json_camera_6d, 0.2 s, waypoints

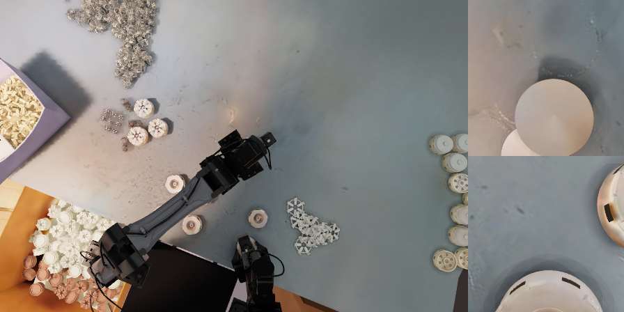R 43 294 847, -18 -40 90, 94 -33 4, 63. L 35 -19 817, 27 -29 92, 56 82 10, 91. Camera 897, 0 -10 -99
{"right": {"position": [0.043, 0.294, 0.847], "rotation": [-0.277, -0.856, -0.438, 0.944, -0.328, 0.044], "gripper": 0.063}, "left": {"position": [0.035, -0.019, 0.817], "rotation": [0.784, -0.487, -0.385, 0.560, 0.822, 0.101], "gripper": 0.091}}

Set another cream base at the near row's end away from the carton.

{"right": {"position": [0.045, 0.297, 0.849], "rotation": [-0.277, -0.853, -0.443, 0.944, -0.328, 0.042], "gripper": 0.052}, "left": {"position": [0.052, -0.036, 0.862], "rotation": [0.791, -0.476, -0.384, 0.557, 0.821, 0.128], "gripper": 0.092}}
